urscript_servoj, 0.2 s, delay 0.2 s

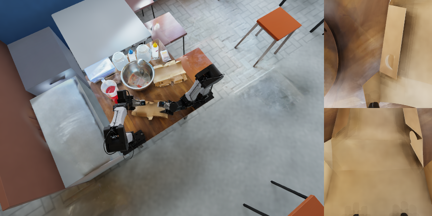R joints 89 91 17 29 27 24, 83 -1 16, 47 62 -63, 80 -60 -1, 40. L joints -26 74 33 -19 16 96, 239 142 59, 31 -46 -83, -72 46 -52, 0. Camera -205 188 1128, 25 -17 -95, -55 -84 0
servoj([1.5491, 1.5866, 0.3003, 0.5029, 0.4702, 0.4241]) # right
rq_move(146) # right
servoj([-0.4495, 1.2923, 0.5727, -0.3351, 0.2836, 1.6763]) # left
rq_move(255) # left

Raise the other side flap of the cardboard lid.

servoj([1.5513, 1.5941, 0.2939, 0.4922, 0.4671, 0.4173]) # right
servoj([-0.4970, 1.2972, 0.5340, -0.3634, 0.3143, 1.3512]) # left
